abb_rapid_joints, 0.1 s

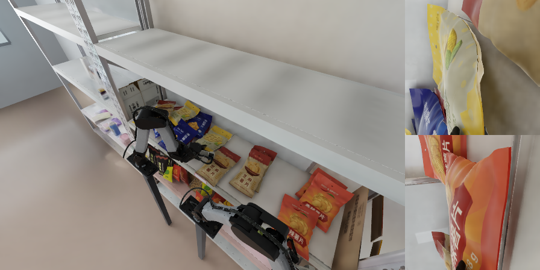R joints -92 130 74 -46 -74 -12, 147 -587 34, 96 2 -27, -27 1 -96, 17. L joints -54 110 31 43 -48 52, 319 8 31, 92 1 -38, -38 -19 -91, 16. Camera -211 -417 846, 53 45 -72, 64 -77 0
T_ROB_R: MoveAbsJ [-92.1,129.8,73.9,-46.3,-74.2,-11.9], vmax, fine, tool0;
T_ROB_R: g_MoveTo 16.6;
T_ROB_L: MoveAbsJ [-53.6,109.6,31.1,43.4,-48.4,51.6], vmax, fine, tool0;
T_ROB_L: g_MoveTo 16.0;

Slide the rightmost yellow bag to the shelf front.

T_ROB_R: MoveAbsJ [-90.5,122.2,69.0,-36.1,-77.9,1.3], vmax, fine, tool0;
T_ROB_R: g_MoveTo 13.3;
T_ROB_L: MoveAbsJ [-59.7,104.0,28.5,32.1,-53.3,41.8], vmax, fine, tool0;
T_ROB_L: g_MoveTo 14.0;
